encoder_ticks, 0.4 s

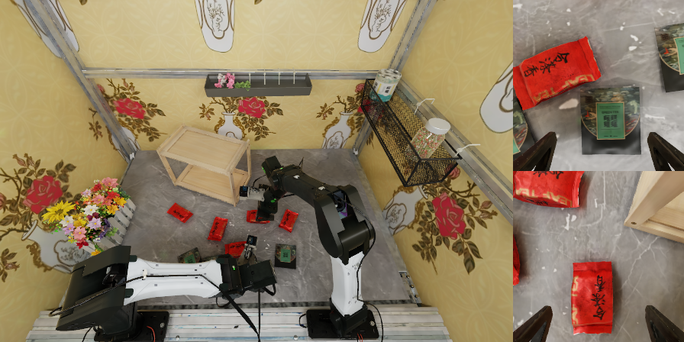R joints 25 117 85 -46 -23 -58, 365 -71 64, 2 43 -90, 100 -8 -1, 91. L joints -77 104 63 -36 -22 -59, 144 -29 48, 42 -12 -90, -27 -96 0, 91. Camera -60 -61 799, 64 0 -77, -1 -100 -1
2330,3374,3019,1524,1787,1382,91,1171,3227,2761,1641,1795,1379,91

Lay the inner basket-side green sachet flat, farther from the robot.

2322,3359,2981,1538,1789,1374,80,1159,3247,2778,1639,1793,1367,91
